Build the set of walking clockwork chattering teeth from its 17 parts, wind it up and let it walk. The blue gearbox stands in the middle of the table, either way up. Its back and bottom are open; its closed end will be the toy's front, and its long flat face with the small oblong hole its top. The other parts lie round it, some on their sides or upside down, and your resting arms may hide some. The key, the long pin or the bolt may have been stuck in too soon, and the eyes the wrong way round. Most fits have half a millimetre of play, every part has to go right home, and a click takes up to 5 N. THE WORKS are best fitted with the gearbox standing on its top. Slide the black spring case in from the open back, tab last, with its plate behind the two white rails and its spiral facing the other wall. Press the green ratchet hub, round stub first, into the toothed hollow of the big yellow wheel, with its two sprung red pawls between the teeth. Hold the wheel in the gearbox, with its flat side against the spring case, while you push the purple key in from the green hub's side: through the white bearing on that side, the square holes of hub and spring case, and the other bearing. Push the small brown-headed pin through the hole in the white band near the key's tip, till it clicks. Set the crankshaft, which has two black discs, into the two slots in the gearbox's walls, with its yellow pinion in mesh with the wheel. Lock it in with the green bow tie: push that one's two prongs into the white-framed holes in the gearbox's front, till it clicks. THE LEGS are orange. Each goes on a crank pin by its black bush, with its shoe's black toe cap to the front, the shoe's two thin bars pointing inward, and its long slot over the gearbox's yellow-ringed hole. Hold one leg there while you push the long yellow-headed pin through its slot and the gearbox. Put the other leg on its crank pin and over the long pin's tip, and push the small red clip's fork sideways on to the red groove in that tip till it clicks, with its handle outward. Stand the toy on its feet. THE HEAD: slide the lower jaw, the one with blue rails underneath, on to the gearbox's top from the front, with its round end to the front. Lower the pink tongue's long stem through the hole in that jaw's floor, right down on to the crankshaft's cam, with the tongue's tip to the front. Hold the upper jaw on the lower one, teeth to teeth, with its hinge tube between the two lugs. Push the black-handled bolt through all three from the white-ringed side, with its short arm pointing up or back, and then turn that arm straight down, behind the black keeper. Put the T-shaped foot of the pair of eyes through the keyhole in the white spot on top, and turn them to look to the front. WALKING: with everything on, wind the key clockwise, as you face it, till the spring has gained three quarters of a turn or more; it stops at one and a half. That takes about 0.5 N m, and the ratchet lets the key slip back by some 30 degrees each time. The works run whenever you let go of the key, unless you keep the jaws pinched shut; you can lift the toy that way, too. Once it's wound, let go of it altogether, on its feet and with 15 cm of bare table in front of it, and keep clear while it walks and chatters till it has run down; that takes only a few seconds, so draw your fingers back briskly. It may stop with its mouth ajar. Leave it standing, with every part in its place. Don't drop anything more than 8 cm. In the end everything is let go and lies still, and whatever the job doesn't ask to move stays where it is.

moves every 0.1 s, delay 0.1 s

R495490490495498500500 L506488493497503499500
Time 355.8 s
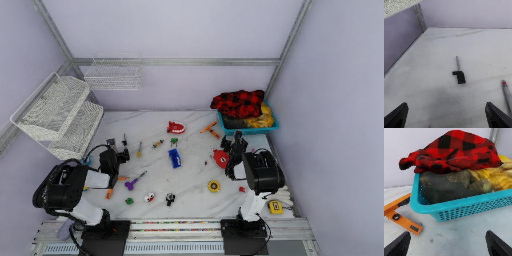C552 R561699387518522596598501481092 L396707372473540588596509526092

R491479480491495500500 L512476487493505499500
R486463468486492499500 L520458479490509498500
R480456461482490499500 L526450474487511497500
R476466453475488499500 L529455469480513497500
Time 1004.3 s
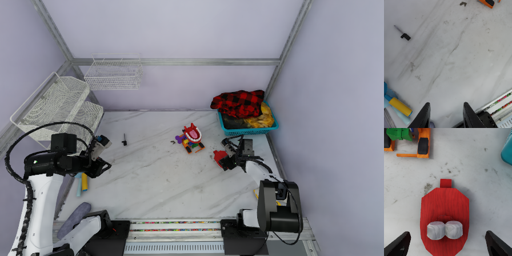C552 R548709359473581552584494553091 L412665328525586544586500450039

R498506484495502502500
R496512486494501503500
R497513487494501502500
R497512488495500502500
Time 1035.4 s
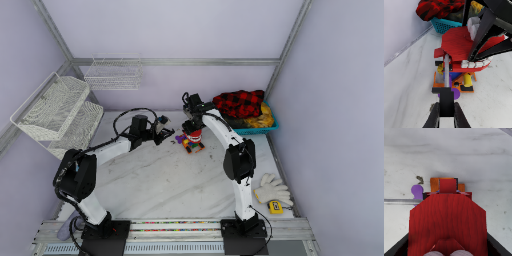C552 R502685389480593532585500553080 L473684383575548546551502414017

R496500497 L502514501
R497500497 L502514501
R497500498 L502513501
R497500498 L501510501
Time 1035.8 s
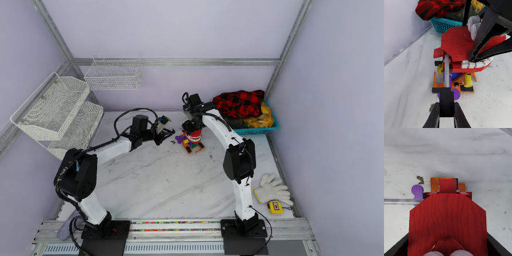C552 R501685389480593532585500553080 L474685383575549546551502414017

R498500498 L500506501
R498501498 L500506500
R498501498 L499506500
R498501498 L499506499
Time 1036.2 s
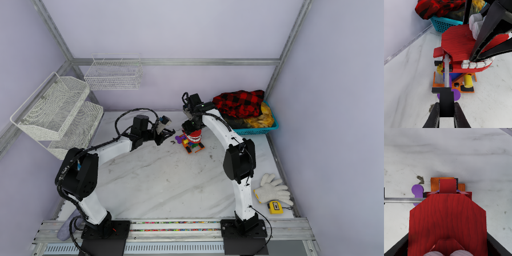C552 R501685389480593532585500553080 L474685384575549546551502414017

R498501499 L499506499
R498501499 L499506499
R498501499 L499506499
L498505498
L499505498
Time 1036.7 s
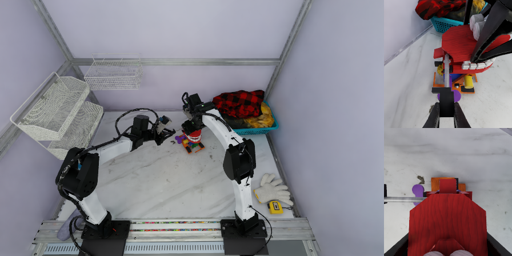C552 R501685389480593532585500553080 L474685384575548546551502414017

L499505498
L499505498
L499505498
L499505498
L499505498
L499504498
L499504498
L499504498
L499504498
R501501501 L496503496
R503501502501501499490 L493503495
R504500502 L492502494499500500490
R504500502 L490502493
R504501502 L489501490
R505501502 L488500489499501500490
R506501503 L490499490
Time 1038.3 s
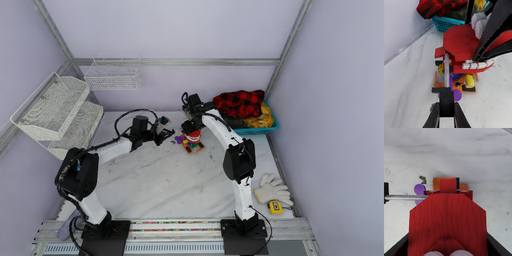C552 R500685388479593531584501554080 L473686384574548547552502415017

R507501504501502498490 L492499491
R507500504501502498490 L494499493
R507500503 L494498493
R507500503 L494499493
R507500503 L494498493
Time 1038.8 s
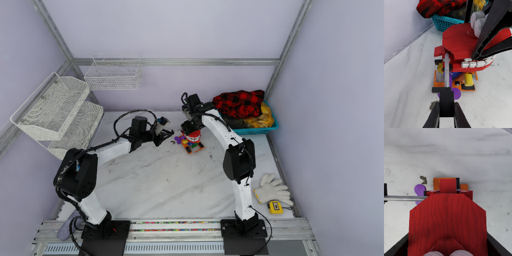C552 R500685388479592532584501554080 L472686383574548546552502415017

R505500502 L495498494
R504500502 L498496497
R503500501 L503482505507501498490
R501500501 L505474511510501496490
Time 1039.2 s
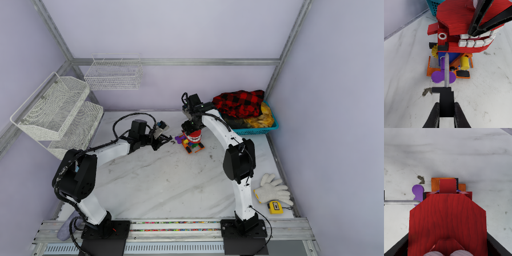C552 R501685389480593532585500553080 L470693378572556541552496415017

L505474511510501496490
R500498501 L505474511510500496490
R500498501 L505476510509500496490
R499498501 L504480508508500496490
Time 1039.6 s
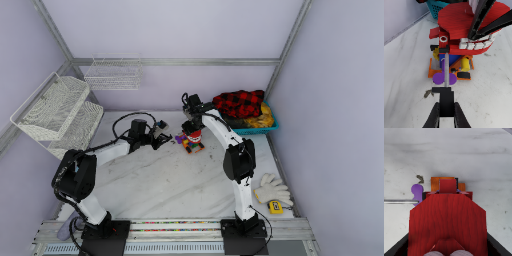C552 R501685389481593532585499553080 L470690379573553543551498414017

R499498501 L503488506505500498490
R499498500 L502496502
hold
R499498501 L501503499
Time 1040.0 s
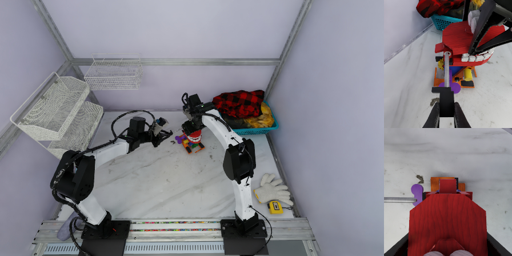C552 R501685389481593532585499553080 L471686381574548546552503414017

L500503499
R499498501 L500503499
L500503499
L500503499
L500503499
L500503499
L500503499
L500503499
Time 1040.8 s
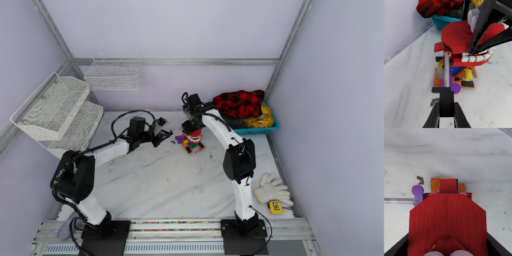C552 R501685389481592533585499553080 L471686381574548546552503414017

L500503499
L501505500497500500490
L503507501497500501490
L504509501496500501490
L505512502495500502490
L503514502494499502490
L503515500495499502490
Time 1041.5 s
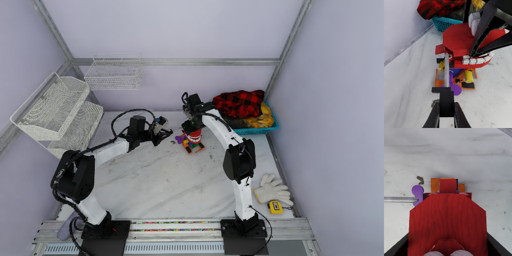C552 R501685389481592533585499553080 L471684382574549546551503414017

L503514500495499502490
L503513501496499502490
L503512502496499502490
L503512503497499501490
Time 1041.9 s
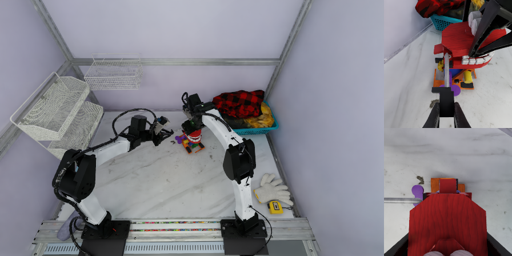C552 R501685389481593533585499553080 L472685382574549545551502414017

R498501498 L504512502497499501490
R496501497499499501490 L504511502
R497501497 L504509502
R498501498 L503509503
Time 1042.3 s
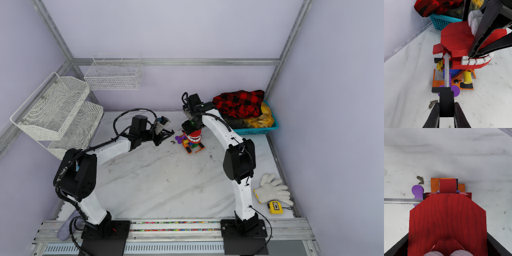C552 R501685389481593533585499553080 L473685382575550544551501414017

R498501498 L502509503
R498501498 L501511502
R498501498 L501511502
R498501498 L501511502498499501490
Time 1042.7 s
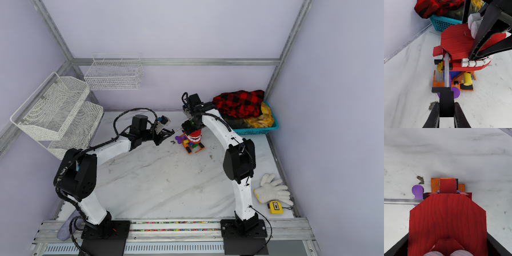C552 R501685389481593532585499553080 L473685383575549544551501414017

R498501498 L500510502
R498501498 L500506501
R498501498 L500506501
R498501498 L499506501
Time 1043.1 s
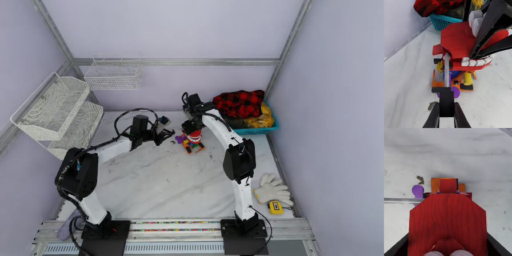C552 R501685389481593533585499553080 L474686383575550544551500414017

R498501498 L499506500
R498501498 L499506500
R498501498 L499506499
R498501498 L499506499
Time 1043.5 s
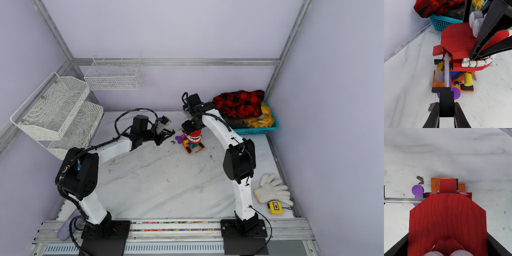C552 R501685389481593533585499553080 L474686383575549544551501414017

R498501498 L499506499
R498501498 L499506499
R498501498 L499506499
R498501498 L499505498
R498501498 L499505498
R498501498 L499505498
R498501498 L499505498
R498501498 L499505498
R498501498 L499505498
R498501499 L499505498
R498501499 L499505498
R500501500 L496504497
R503500501500500500490 L494503496
R503500501 L493503496
R503500501 L491502494499500500490
R503500501 L489501493
R502500501 L490501492
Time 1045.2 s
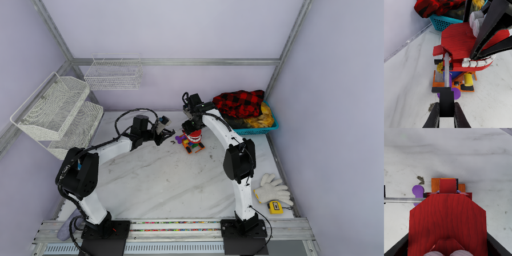C552 R501685389480593532585500553080 L474686383575549545551501414017

R503500501 L491501492
R503500501 L491501492
R503500501 L492500492
R503500501 L492500492
R503500501 L492500492
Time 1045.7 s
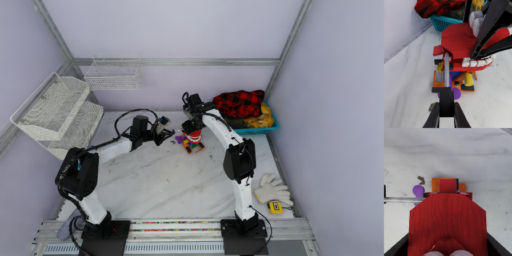C552 R501685389479592532585501553080 L473686383575549545551501414017

R503500501 L493500493
R504499502501502498490 L496499494
R504499502501502498490 L499497497
R504499502501502498490 L502485503506502498490
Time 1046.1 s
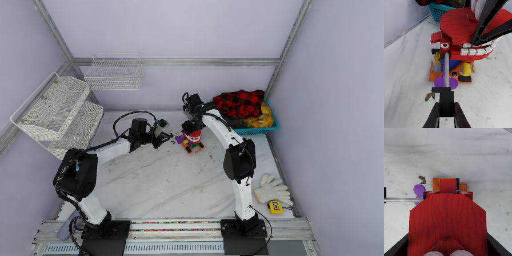C552 R501685389479593531584501554080 L471691380573554542552497415017

R504499502 L503483505507502498490
R503499502 L503483505507501497490
R502499503 L503484504506501497490
R501499503 L504485504505501497490
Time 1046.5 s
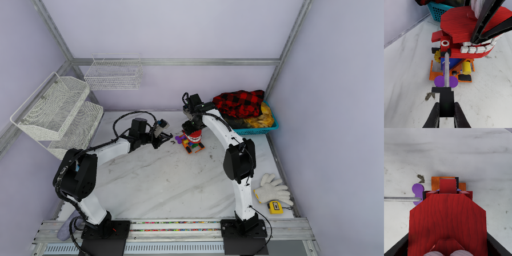C552 R501685388480593531585500553080 L470690380573553543552498414017

R500498502 L503488504504501498490
R500498502 L503492503503501498490
R500498502 L502494503
R499498502 L502495503
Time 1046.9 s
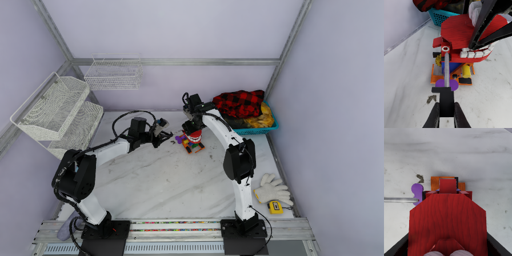C552 R502685389480593531585500553080 L471688381574551544551499414017

R499498502 L501497502
R499498502 L501498502
R499498502
R499498502
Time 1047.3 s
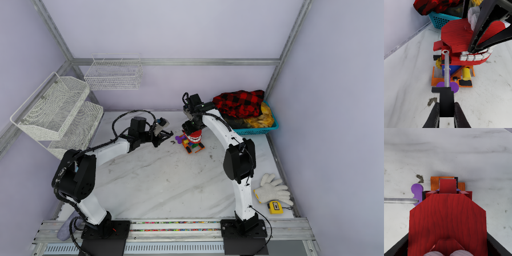C552 R502685389481593531585500552080 L471687381575549544551500414017

R499499502
R499498502 L500502500
R499499502 L500502500
L500502500
hold
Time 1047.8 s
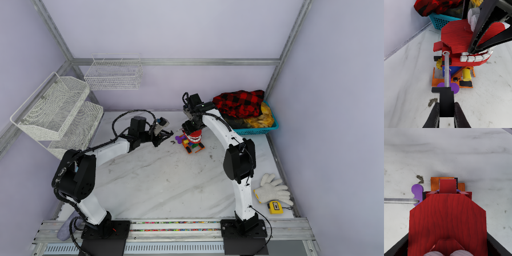C552 R502685389480593532585500552080 L471686381575549544551501414017

L500502500
L501503500499500501490
L501506501498499502490
L502507502497499503490
L502511501496499504490
L501514500495499505490
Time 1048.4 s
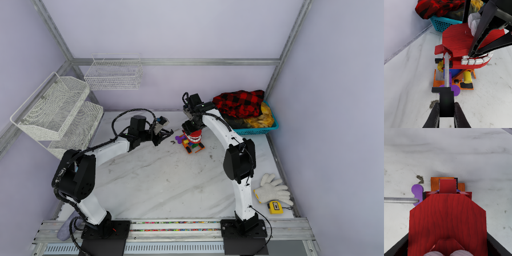C552 R502685389480593532585500552080 L472684382575548545551502414017

L500517499495499505490
L501519499495499504490
L502518499495499504490
L503518500495499504490
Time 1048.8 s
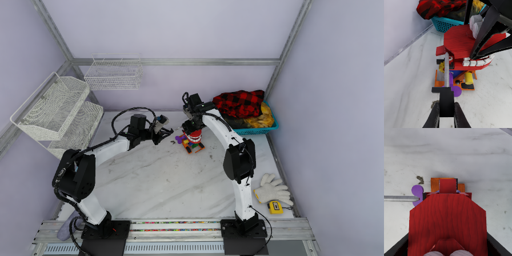C552 R501685389480593532585500552080 L472684383574549545551501414017

L504516500496499503490
R498501498500499500490 L505515500496500503490
R496500497499498501490 L505514499497500503490
R496501497 L504514499497500503490
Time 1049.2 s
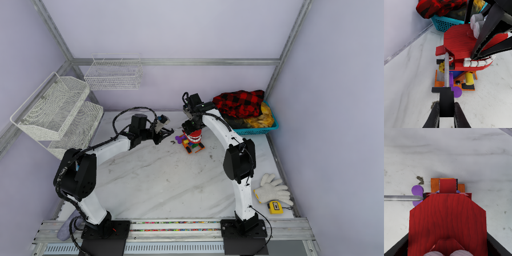C552 R501685389480592533585500552080 L472684384574550545551501414017

R497501497 L503514498497499503490
R498501497 L502514498496499503490
R498501497 L502514498496499503490
R498502497 L502514498496499502490
R498502497 L502514498496499503490
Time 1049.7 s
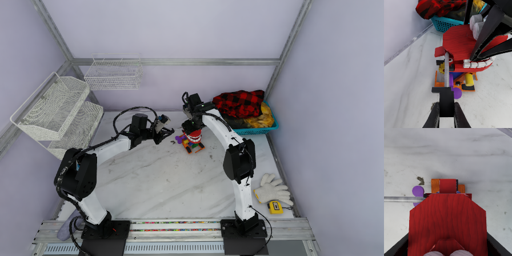C552 R501685389480592533585500553080 L473684384574550545551502414017

R498502497 L501514498496499502490
R498502497 L500511499497499502490
R499501497 L499507499
R499501497 L499507499
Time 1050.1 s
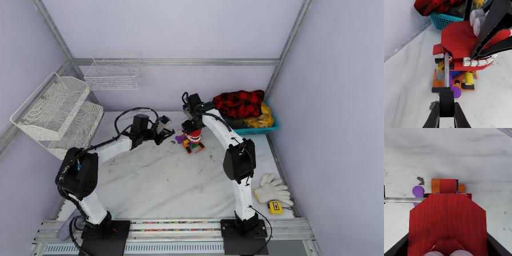C552 R501685389480592533585500553080 L473686384574551544551501414017

R499501497 L499507499
R499501497 L499507499
R499501497 L499507499
R499501497 L499506499
R499501497 L500506499
R499501497 L500506499
R499501497 L500506499
R499501497 L500506499
R499501497 L499506499
R499501497 L500506499
R499501497 L499506499
R499501497 L500506499
R499501497 L500506499
R499501498 L499506499
R499501498 L499506499
R501501499500500500490 L497505497
R503501500500501499490 L495503496499500500490
R503501500 L494503496
R503501500 L492502495
R503501500 L489501494
R503501500 L489501493
R503501500 L491501492
R503501500 L492501492
R503501500 L492501492
R503501500 L492501492
R503501501 L492501492
R503500501 L493500493
R503500503 L496499495
R503499504 L499496498
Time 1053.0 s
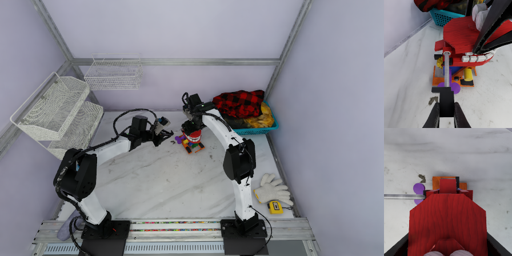C552 R501685388479593531585501553080 L471688381573554543552499414017

R503498505502502499490 L501486504506501498490
R503497505503502499490 L502484506507501497490
R502497505503501499490 L503484506507501497490
R502497505 L503484505506501497490
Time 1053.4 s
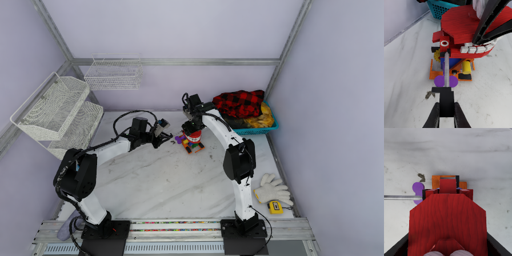C552 R501686388480593530585501553080 L470690380572556542551498414017

R501496505 L504486504505501498490
R500496504 L503490503504501498490
R500496504 L503493502
R500497503 L502496501
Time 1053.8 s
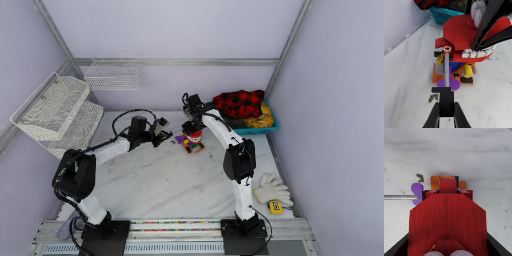C552 R502686388481593531585500553080 L471687381573553544551501414017

R500497502 L502497501
R500498501
R501498500
hold
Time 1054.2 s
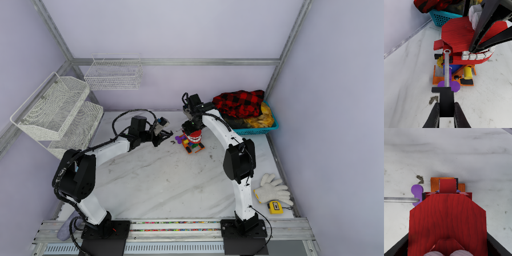C552 R501685389480593532585500553080 L471687382573552544551501414017

hold
hold
hold
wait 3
L499502499
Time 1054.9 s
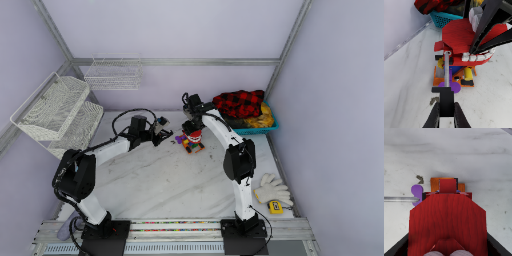C552 R501685389480593532585499553080 L471686382573551544551501414017

L499502499
hold
L500502499
L500502499
L501504499498500501490
L501505500
L502507500497499502490
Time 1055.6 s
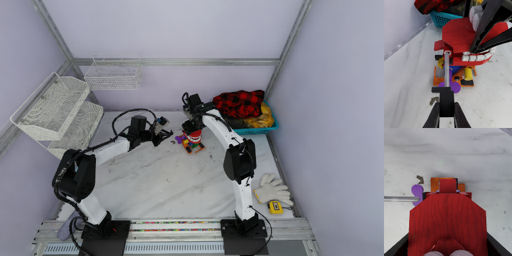C552 R501685389480593532585499553080 L471686382573551544551501414017

L502509501497499502490
L502509501497499502490
L502510501497499502490
L502510502497499502490
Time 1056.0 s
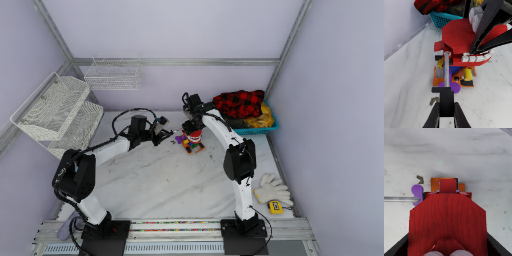C552 R501685389480593532585499553080 L471686382574552544551501414017

L503511503497499502490
L503511503497499502490
L504513503497499502490
R497501499499500501490 L504514503497499502490
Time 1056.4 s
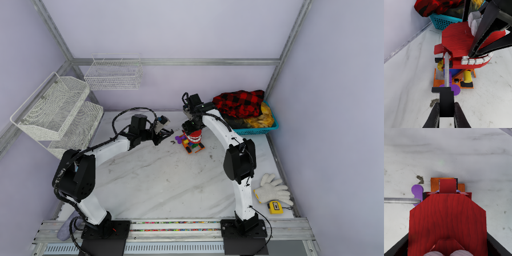C552 R501685389480593532585499553080 L472684382574551544550502414017

R495501498499499501490 L504514503497499502490
R496500498 L503514503497498502490
R496500498 L502515503497498502490
R496501498 L501515504497498502490
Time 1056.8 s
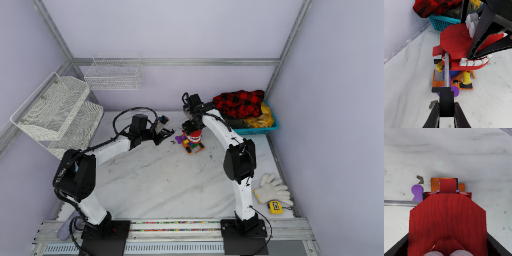C552 R501685389480593532585499553080 L473684382574551544550502413017

R497501498 L501515504497498502490
R496501498 L500514504497498502490
R497500498 L500512503497498502490
R497501498 L500506502
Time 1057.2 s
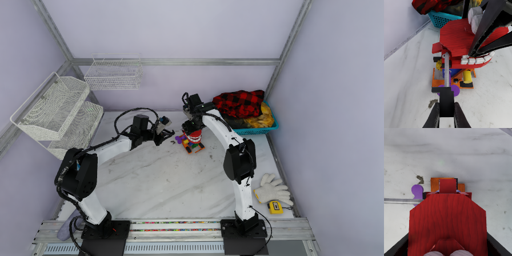C552 R501685389480593532585499553080 L473686383573552543550502413017

R497500499 L500506501
R497501499 L499507500
R497500499 L499507500
R497500499 L499507500
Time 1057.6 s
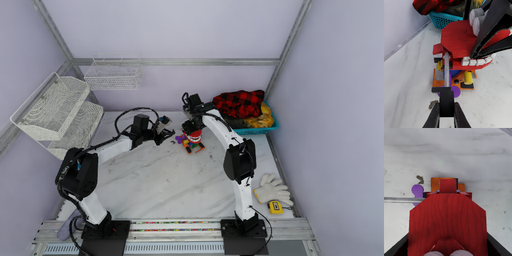C552 R501685389480593533585499553080 L474686383573552544550501414017

R497500499 L499507500
R497500499 L499506499
R497500499 L499506499
R497500499 L499506499
R497500499 L499506499
R497500499 L499506499
R497501499 L498505499
R497501499 L498506499
R497501499 L499506499
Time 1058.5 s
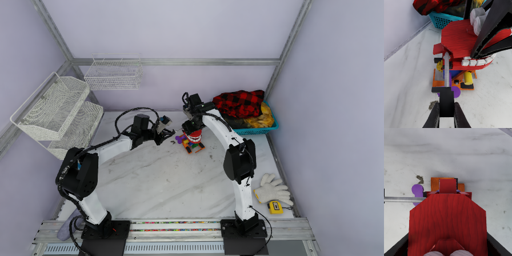C552 R502684389481593533585499553080 L474686383573552544551501414017

R497501499 L499506499
R497501499 L498505499
R497501499 L498506499
R497501499 L498506499
R497501499 L499506499
R500501501 L496504497
R502501502500501500490 L494503496499500500490
R502501502 L494503496
R502502502 L492502495
R502502502 L490501493
R502502502 L491501492
R502502502 L491501492
R502502502 L492501492
R502502502 L492501492
R502502502 L492501492
R502502502 L493500493
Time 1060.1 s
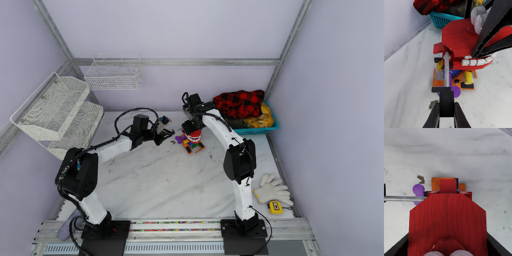C552 R501684389480593532585500553080 L473686383573552544551501414017

R504502503 L496500494
R505502503 L499499495
R505502503 L500497497
R505502503 L503488503505502498490
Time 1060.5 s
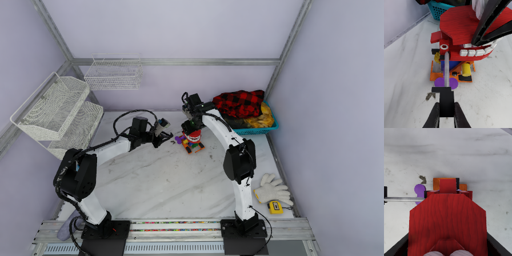C552 R501684388479592532584501554080 L471690380572556542552497414017

R505502503 L504485505507501498490
R505502503 L503485506507501497490
R504502503 L503485505506501497490
R504502502 L503487504505501498490
